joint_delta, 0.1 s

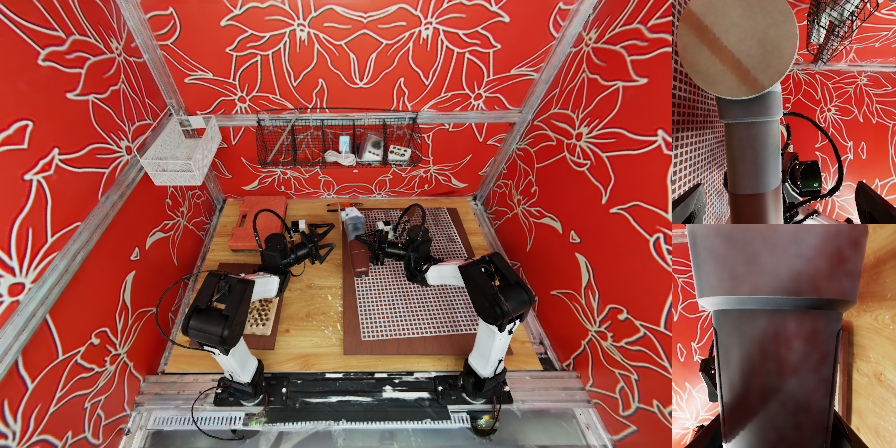R joints 23 108 50 53 -52 91, 374 -4 173, 27 96 -6, -9 -4 -100, 54. L joints -15 96 39 56 44 -90, 383 84 199, 52 -85 -1, 2 0 100, 94. Camera -136 63 872, 65 1 -76, 0 -100 -1

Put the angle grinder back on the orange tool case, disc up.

R500493499584496496459 L487528499537489484501
